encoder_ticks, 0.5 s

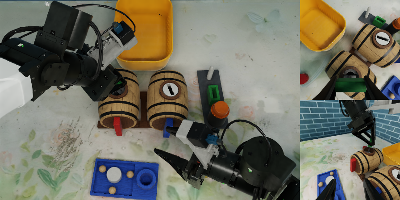R joints 45 68 16 42 -17 -6, 215 -25 168, 46 87 -18, 89 -46 4, 45. L joints -26 95 74 -35 15 20, 363 81 164, 38 -47 -80, -77 -64 1, 44. Camera 11 4 730, 46 0 -89, 0 -100 0
2559,2819,2226,2522,1853,1979,45,1757,3127,2888,1652,2215,2274,44

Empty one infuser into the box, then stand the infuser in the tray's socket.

2559,2819,2226,2522,1853,1979,44,1757,3127,2869,1675,2214,2276,0
